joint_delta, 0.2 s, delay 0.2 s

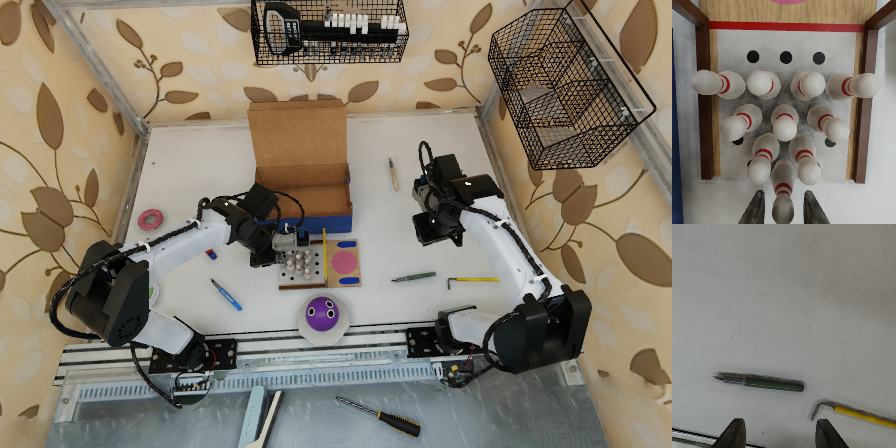R joints 10 70 61 -71 -1 -5, 221 -266 144, 17 5 -98, 25 -97 0, 40. L joints -35 88 55 -45 16 53, 218 96 65, 0 -33 -94, -100 0 0, 24. Camera -141 -33 889, 48 -2 -88, -6 -100 -1

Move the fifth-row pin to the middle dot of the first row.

L499489520472500499480
